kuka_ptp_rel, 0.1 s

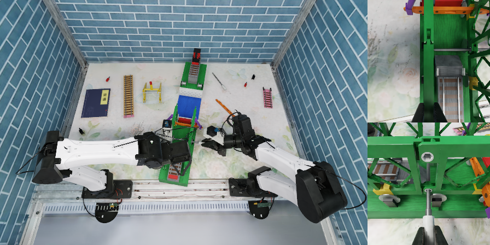R joints 22 59 17 -5 -46 -38, 174 -101 98, 15 85 -50, 98 -19 -1, 12. L joints -81 79 63 -64 -29 -68, 119 59 166, 51 -9 -86, -18 -98 0, 11. Camera -171 13 890, 49 -3 -87, -1 -100 2

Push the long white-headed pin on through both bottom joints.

R: PTP_REL {A1 0.12, A2 0.00, A3 0.00, A4 0.00, A5 0.07, A6 0.19}
R: GRIP(0.0)
L: GRIP(0.0)
